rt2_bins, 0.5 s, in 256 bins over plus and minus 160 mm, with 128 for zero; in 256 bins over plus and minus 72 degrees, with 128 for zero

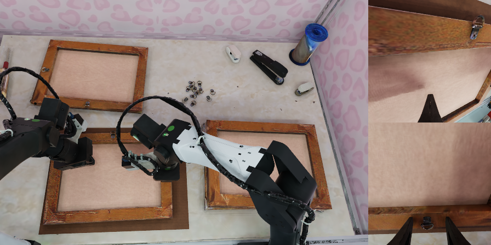R 238 -15 38, 3 5 -100, 100 0 3, 46. L 265 191 38, 1 -43 -90, 8 -90 43, 0. Camera -8 11 863, 43 -10 -90, -4 -100 9

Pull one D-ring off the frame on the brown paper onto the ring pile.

0 129 129 129 128 129 127 184 128 128 128 128 128 128 255
